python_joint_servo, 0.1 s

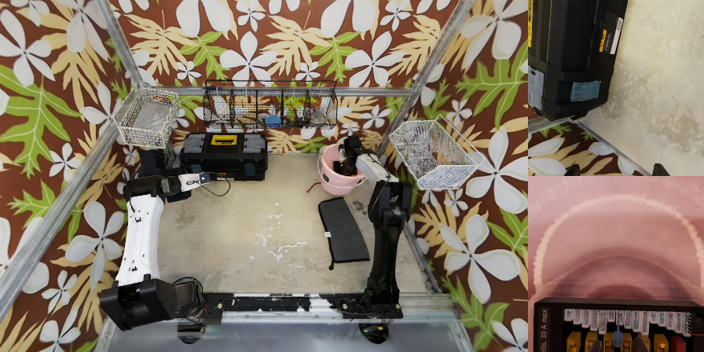R joints 0 133 114 -47 0 -1, 551 -298 77, 40 0 -92, 1 -100 0, 15. L joints 11 74 80 -56 15 86, 337 334 277, 64 -12 -76, -76 -21 -61, 45. Camera -116 65 882, 63 0 -78, 0 -100 0
right.servo_j([-0.001, 2.316, 1.997, -0.818, -0.006, -0.010])
right.gripper.move(0.015)
left.servo_j([0.196, 1.297, 1.392, -0.986, 0.256, 1.500])
left.gripper.move(0.045)

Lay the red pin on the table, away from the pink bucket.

right.servo_j([0.001, 2.325, 2.016, -0.834, 0.002, -0.011])
right.gripper.move(0.021)
